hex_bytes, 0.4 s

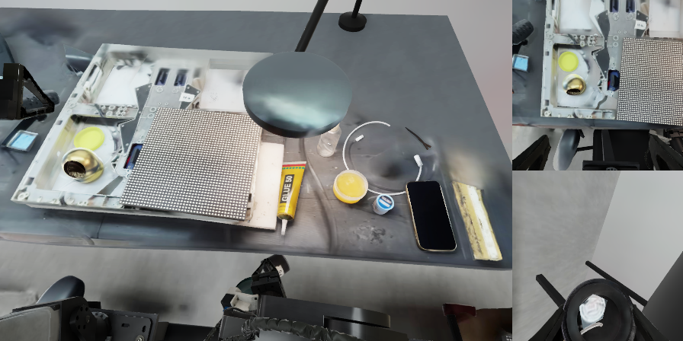R 16 722 106, 2 62 78, -26 -75 61, 59. L -333 263 251, 2 89 45, 100 1 -5, 93. Camera 566, -2 87 48, 100 3 0

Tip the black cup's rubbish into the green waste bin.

8518247EE6E16036367C2800800800800800800000
